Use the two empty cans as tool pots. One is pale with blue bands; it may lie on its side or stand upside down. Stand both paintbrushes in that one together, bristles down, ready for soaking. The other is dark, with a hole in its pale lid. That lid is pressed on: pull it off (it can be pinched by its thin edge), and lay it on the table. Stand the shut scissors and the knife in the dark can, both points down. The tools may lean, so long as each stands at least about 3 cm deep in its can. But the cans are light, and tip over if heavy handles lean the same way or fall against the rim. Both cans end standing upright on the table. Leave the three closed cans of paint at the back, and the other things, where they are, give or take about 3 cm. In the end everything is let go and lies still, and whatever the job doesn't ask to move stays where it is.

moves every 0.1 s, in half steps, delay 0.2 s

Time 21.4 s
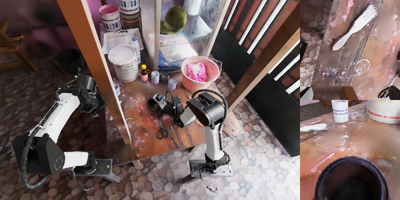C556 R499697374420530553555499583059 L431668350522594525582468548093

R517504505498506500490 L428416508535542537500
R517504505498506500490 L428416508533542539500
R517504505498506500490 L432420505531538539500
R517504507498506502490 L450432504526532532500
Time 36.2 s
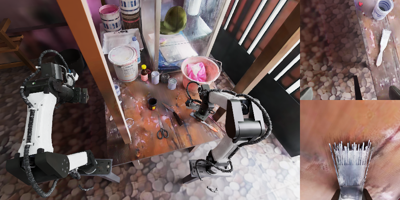C556 R573704350503600499568499573024 L408645353498589546600503501093

R500500500500498500495
R500500500500500500495
R500498500500500500495
R500498500500500500505
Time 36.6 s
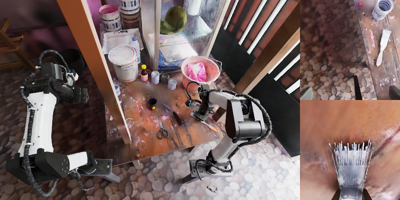C556 R573704350503600499568499574024 L408645353498589546600503501093

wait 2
R498482498
R498468498
R480440503502508502500
R465414506504516501500
R434394515509530505500
R411390515509542507500
R408410508505548507500
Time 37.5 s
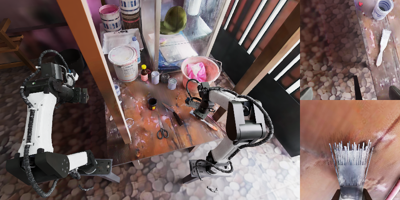C556 R567694354502600505571495570024 L408645353498589546600503501093

R413428503502552510500
R425440499502550510500
R421454501500552512500
R416464506500552514500
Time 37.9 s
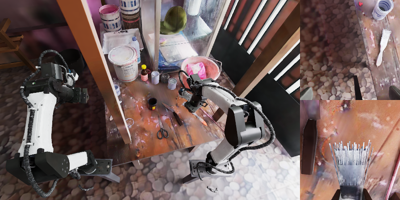C556 R555685357501600510582494557024 L408645353498589546600503501093

R422476507500548512500
R421486511498548514500
R417490514498548514500
R420490518498546514500
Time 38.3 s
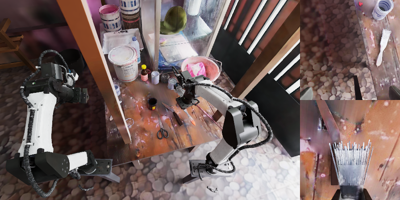C556 R541681359497599514592498538024 L408645353498589546600503501093

R414488521501546516500
R411488525501548518500
R417490524503544518500
R411490527501544520500
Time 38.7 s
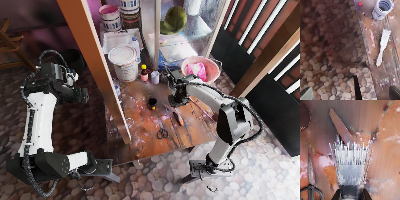C556 R529680361494599515598503521024 L408645353498589546600503501093

R408490530502546522500
R410488534504544522500
R406488532502544522500
R402488531502544524500
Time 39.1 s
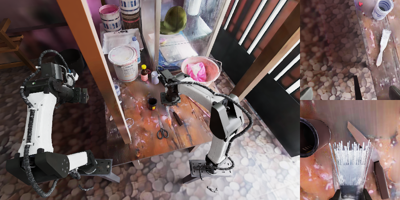C556 R518680364490598517599510503024 L408645353498589546600503501093

R410488530502542522500
R407492528500542524500
R404492531498544525500
R408492532498540525500
